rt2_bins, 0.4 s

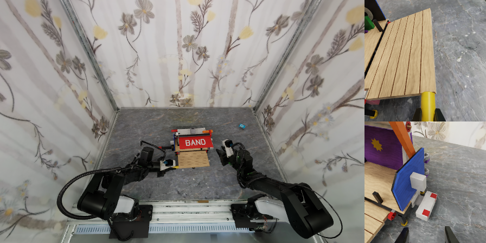R 308 -178 106, 82 43 -37, 47 -88 1, 36. L 216 99 66, 16 -87 -47, -98 -7 -20, 14. Camera -127 63 893, 64 -2 -77, -1 -100 1

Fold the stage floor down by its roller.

0 128 128 128 128 128 128 159 127 128 122 128 126 128 220
